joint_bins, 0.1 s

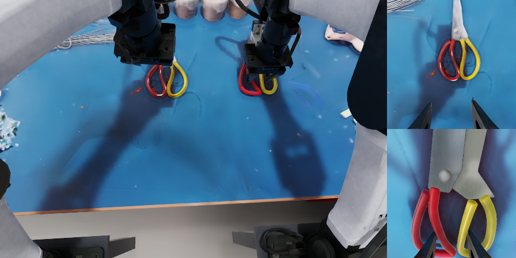R joints 9 126 96 -63 1 8, 402 -199 18, -5 0 -100, 1 -100 0, 37. L joints -30 115 102 -65 -5 -24, 380 55 126, 23 -2 -97, -10 -99 0, 47. Camera 58 0 543, 37 -5 -93, -6 -100 3

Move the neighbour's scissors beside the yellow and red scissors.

128 127 126 130 128 128 0 128 128 128 128 128 128 131
